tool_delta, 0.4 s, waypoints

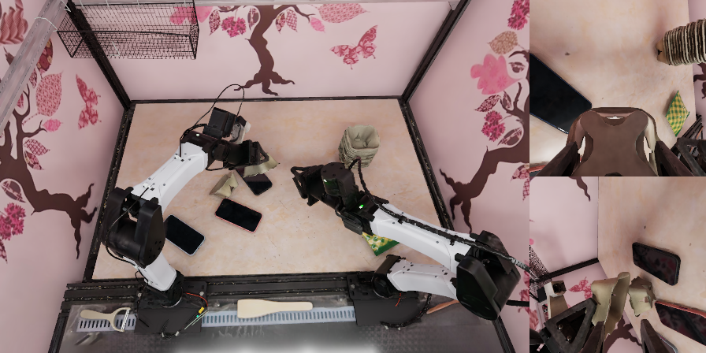R 95 739 422, -56 46 69, 18 88 -45, 29. L -23 749 477, 62 74 26, 79 -59 -18, 64. Camera 917, 0 87 49, 100 0 0

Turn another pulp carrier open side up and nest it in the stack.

R502477499516503507499 L522526500470518470496
